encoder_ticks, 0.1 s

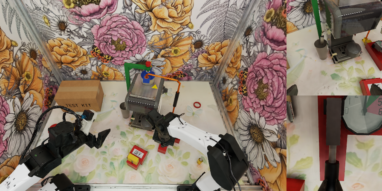R joints 40 88 60 -59 8 59, 224 -151 92, 14 -8 -99, -35 -94 3, 12. L joints -37 38 40 -28 -2 -1, 218 146 259, 74 -52 -42, -57 -82 0, 95. Camera -124 -52 883, 64 1 -77, 1 -100 -1
2503,3054,2733,1381,2144,2722,12,1632,2483,2507,1731,2023,2032,95

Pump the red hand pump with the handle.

2471,2976,2747,1376,2141,2721,11,1632,2488,2506,1731,2024,2032,96
